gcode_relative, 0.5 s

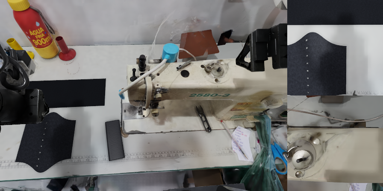R 269 -259 307, 47 -2 -88, 0 -100 2, 92. L 241 229 178, 34 0 -94, 0 -100 0, 34. Camera 65 0 552, 48 -6 -88, -6 -100 4

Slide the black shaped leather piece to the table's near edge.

T2 G91 G1 X-13.7 Y-10.5 Z-54.2 A-0.2 B3.3 C0.0 S34.1
